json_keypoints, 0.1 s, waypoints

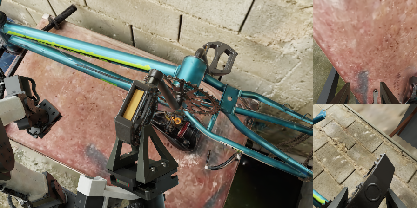R 189 57 616, 70 51 51, 3 -72 69, 55. L 190 389 147, 19 -2 -98, 94 -28 19, 44. Camera 96 -27 1075, 30 15 -94, 46 -89 0
{"right": {"points": [105.3, -4.0, 555.1, 188.0, 84.0, 589.9, 190.0, 30.1, 641.6]}, "left": {"points": [167.0, 391.2, 265.2, 220.1, 380.2, 153.5, 159.9, 397.9, 141.4]}}

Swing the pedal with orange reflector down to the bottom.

{"right": {"points": [108.8, 1.4, 563.6, 186.9, 84.3, 609.5, 189.1, 46.1, 645.0]}, "left": {"points": [167.8, 389.9, 265.4, 220.5, 380.0, 153.3, 159.8, 397.8, 141.6]}}
